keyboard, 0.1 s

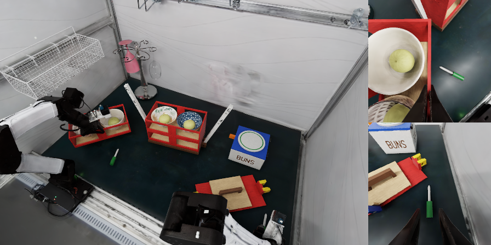R 280 749 193, 35 63 70, 90 -1 -44, 37. L -378 698 596, 47 86 21, 37 2 -93, 5. Camera 817, 0 73 68, 100 0 0

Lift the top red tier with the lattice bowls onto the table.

L> f8 x5
